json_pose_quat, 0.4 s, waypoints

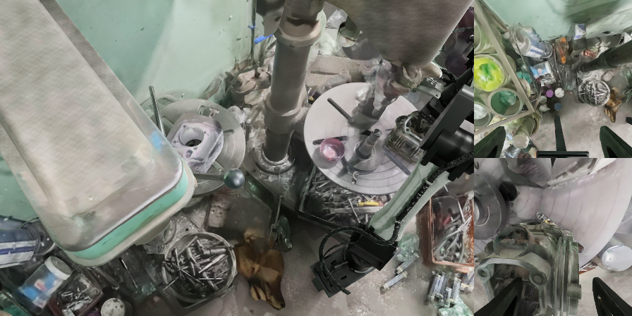R 190 -639 64, 8 18 -98, 31 -94 -15, 72. L 272 356 284, 46 0 -89, 1 -100 1, 94. Camera -11 18 947, 36 -20 -91, -49 -87 0
{"right": {"position": [0.190, -0.639, 0.064], "rotation": [0.083, -0.984, -0.151, -0.053], "gripper": 0.072}, "left": {"position": [0.272, 0.356, 0.284], "rotation": [0.001, 0.972, 0.006, 0.236], "gripper": 0.094}}

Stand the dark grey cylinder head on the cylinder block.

{"right": {"position": [0.191, -0.639, 0.065], "rotation": [0.076, -0.983, -0.154, -0.059], "gripper": 0.033}, "left": {"position": [0.272, 0.356, 0.285]}}
